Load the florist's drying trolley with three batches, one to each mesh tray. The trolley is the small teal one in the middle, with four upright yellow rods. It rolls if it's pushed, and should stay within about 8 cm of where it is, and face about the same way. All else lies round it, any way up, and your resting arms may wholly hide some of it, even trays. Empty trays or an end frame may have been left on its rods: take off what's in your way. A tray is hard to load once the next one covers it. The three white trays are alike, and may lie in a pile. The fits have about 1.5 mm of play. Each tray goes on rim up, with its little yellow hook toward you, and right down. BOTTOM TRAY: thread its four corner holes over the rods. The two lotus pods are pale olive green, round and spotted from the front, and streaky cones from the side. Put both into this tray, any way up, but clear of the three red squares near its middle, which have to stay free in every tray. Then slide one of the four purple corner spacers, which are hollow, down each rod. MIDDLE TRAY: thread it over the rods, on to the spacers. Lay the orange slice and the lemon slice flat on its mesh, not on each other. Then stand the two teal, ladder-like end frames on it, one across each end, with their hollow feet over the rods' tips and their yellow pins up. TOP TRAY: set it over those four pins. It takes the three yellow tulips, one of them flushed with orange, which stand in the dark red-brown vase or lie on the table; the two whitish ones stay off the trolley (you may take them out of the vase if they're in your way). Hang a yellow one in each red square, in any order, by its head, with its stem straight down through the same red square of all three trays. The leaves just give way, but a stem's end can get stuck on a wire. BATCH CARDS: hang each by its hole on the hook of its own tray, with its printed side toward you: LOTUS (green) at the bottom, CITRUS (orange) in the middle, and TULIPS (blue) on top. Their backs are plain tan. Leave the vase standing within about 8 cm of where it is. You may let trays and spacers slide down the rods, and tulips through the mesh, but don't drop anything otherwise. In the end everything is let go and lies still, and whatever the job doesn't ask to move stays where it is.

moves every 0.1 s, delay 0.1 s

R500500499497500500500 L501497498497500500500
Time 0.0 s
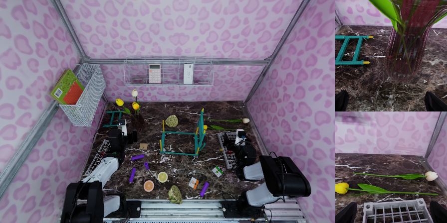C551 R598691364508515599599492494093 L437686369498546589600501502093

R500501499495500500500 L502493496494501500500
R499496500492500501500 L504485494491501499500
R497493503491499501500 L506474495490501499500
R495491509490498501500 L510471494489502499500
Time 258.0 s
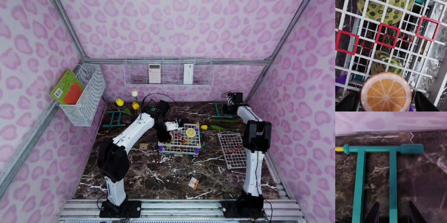C551 R608711428503579562600499496034 L499683356530595506520499402069

L502499499
L502499499
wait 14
R500503503499500500500 L497494497499500500500
R500506506 L494490494498501501500
R501510511 L490480493499499501500
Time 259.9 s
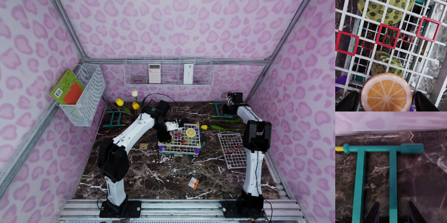C551 R608711428503579561600499496034 L499683356530595506520499402070

R502516515499500499500 L487470495500497501500
R502520515 L485459494506492500491
R501521514498500499500 L484452494511488499491
R501517510 L479455485513483498481
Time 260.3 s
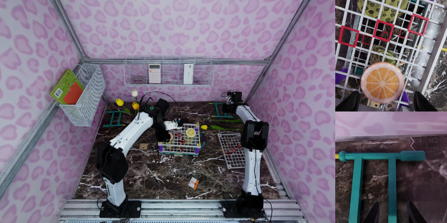C551 R609713432503579562600499496034 L497677355529595508522501402064

R501514506 L476463476513480498485
R500510504 L480479480509483498492
R500510503 L482484481510483497490
R500511502 L481488482511481495491
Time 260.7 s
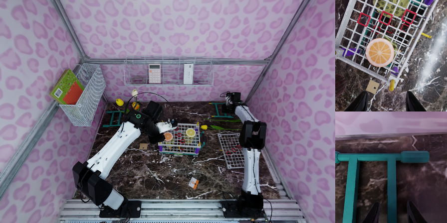C551 R609716434503579561600499496034 L490665346529593524536513407045

R500511502 L483492484509483496495
R500511502 L481488483512482493500
R500510502 L479489484514480490500
R500511502 L483495487511484492500
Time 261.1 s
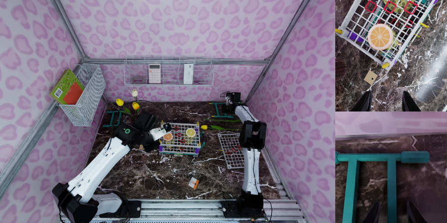C551 R609716434503579561600499496034 L483663337528589537549520415039

R500511502 L485494492512484489500
R500510501 L488496498512483487500
R499506501 L487506509510481486500
L488504522510479484500
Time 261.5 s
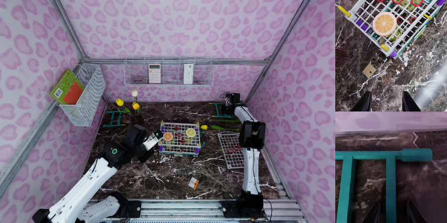C551 R609719434503580561600499496034 L477665330530582549561523424039

R499498501 L489504539508479485500
R499498501 L486505548506478486500
L489502545506482488500
L488503543506484488500
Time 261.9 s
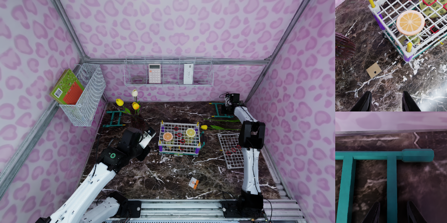C551 R609719434503579561600498496034 L470669338526577558578519440039

L486504542505485488500
L483505540505485489500
L481506539505485489500
L478507537506485489500
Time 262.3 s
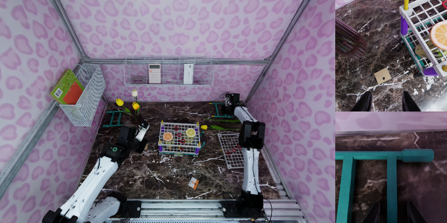C551 R609719434503579561600498496034 L464674348521574563588514455039

L477505535506486490500
L474506534506486490500
L472506533506486490500
L472506530506487491500
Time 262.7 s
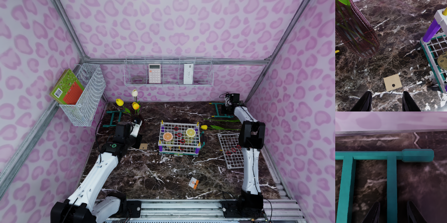C551 R609719434503579561600498496034 L455679356516572568595508469039

L470507527507487491500
L468507526507487491500
L468506524507487492500
L466507523507487492500
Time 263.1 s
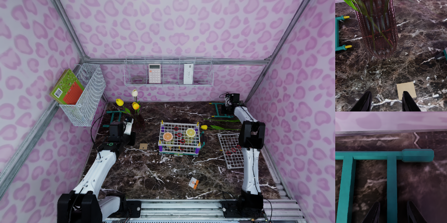C551 R609719434503579561600498496034 L444684362510570571599502484039

L465507522508488493500
L466507520507489494500
L467506524507490496500
L468505529506492497500
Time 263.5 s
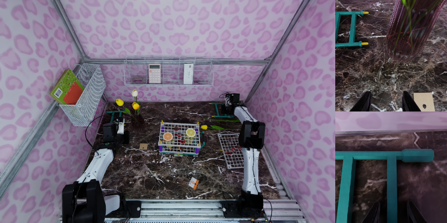C551 R609719434503579561600498496034 L433689366504568573600498497039

L473503527506494498500
L475499534507495499500
L477492544509497500500
L479488546509498501500
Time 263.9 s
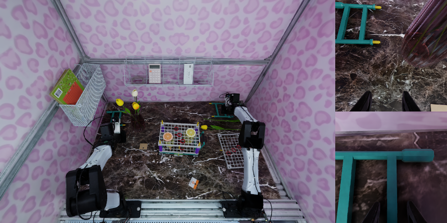C551 R609719434503579561600498496034 L425695371500569573600496504039

L477493547509499502500
L477496546508499502500
L478499544508499502500
L477502544507499503500
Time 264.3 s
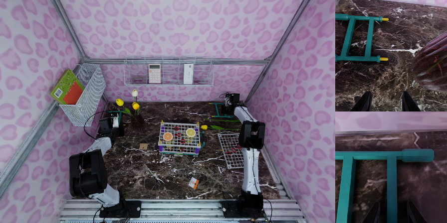C551 R609719434503579561600498496034 L419698383498567574600496506039

L476505543508500503500
L477504541507500503500
L477508539507500503500
L479508536506500503500
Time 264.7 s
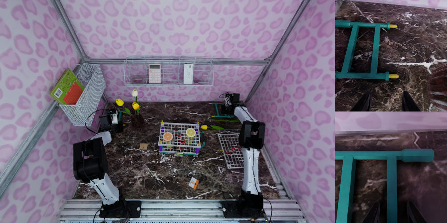C551 R609719434503579561600498496034 L414703393497566575600498506039

L480508534506500503500
L484504526506500502500
L487503522505499502500
L489502521505499501500
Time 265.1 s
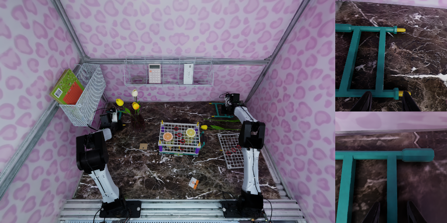C551 R609719434503579561600498496034 L410708399496565576600499507039

L489503521505499501500
L489504519504499501500
L490503517504499501500
L490499515504499501500
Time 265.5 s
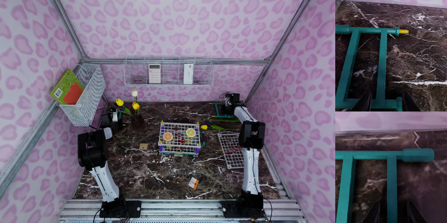C551 R609719434503579561600498496034 L409711403495565576600499507039

L491498515504499501500
L492499515504500501500
L492502516503500501500
L493503515503500501500
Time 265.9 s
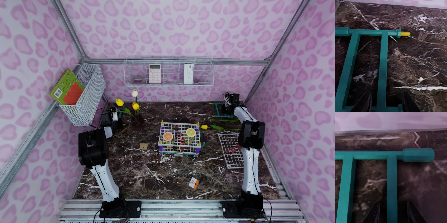C551 R609719434503579561600498496034 L409712404495565576600499507039

L494501513503500501500
L494499510503500501500
L495497510503500501500
L495497510504500501500
